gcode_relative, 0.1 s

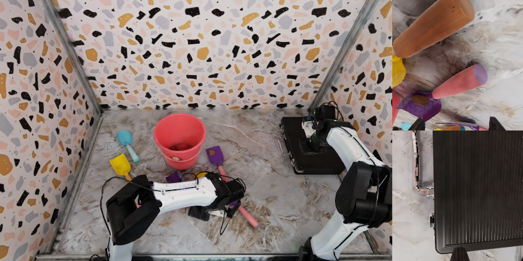R 397 -401 135, 33 -17 -93, 0 -98 18, 0. L 193 57 73, 30 29 -91, -93 28 -22, 54. Camera -132 58 876, 65 0 -76, 0 -100 0

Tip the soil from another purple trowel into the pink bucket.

T2 G91 G1 X0.3 Y1.5 Z0.3 A0.8 B1.5 C-3.7 S54.3
